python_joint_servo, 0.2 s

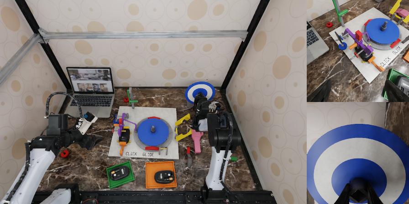R joints 0 118 55 58 11 89, 542 -345 136, 97 -21 -11, -11 1 -99, 27. L joints 1 55 46 -43 31 33, 257 221 190, 54 -51 -67, -69 -73 0, 90. Camera -135 -54 879, 65 0 -76, -1 -100 0
right.servo_j([0.002, 2.060, 0.961, 1.006, 0.192, 1.561])
right.gripper.move(0.027)
left.servo_j([0.018, 0.955, 0.807, -0.744, 0.542, 0.576])
left.gripper.move(0.090)

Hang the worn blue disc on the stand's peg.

right.servo_j([0.003, 2.074, 0.981, 0.999, 0.191, 1.563])
right.gripper.move(0.000)
